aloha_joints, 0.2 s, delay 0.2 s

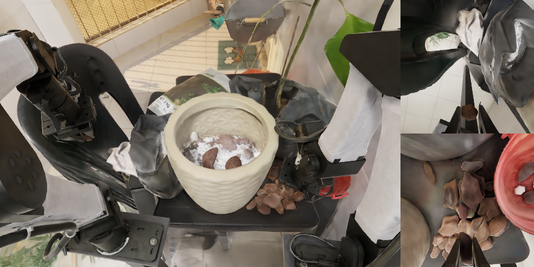R joints 14 115 20 24 -2 28, 243 -161 75, 32 13 -94, -21 -96 -20, 13. L joints 32 68 48 -59 2 2, 188 342 292, 18 7 -98, 50 -86 3, 19. Camera -112 -13 707, 61 16 -77, 16 -98 -8
[0.559, 1.193, 0.846, -1.036, 0.038, 0.033, 0.20, 0.240, 2.004, 0.347, 0.423, -0.042, 0.495, 0.14]

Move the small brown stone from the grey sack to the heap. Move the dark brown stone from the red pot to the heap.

[0.843, 1.167, 0.947, -1.125, 0.032, 0.099, 0.00, 0.293, 2.185, 0.357, 0.576, -0.098, 0.528, 0.00]
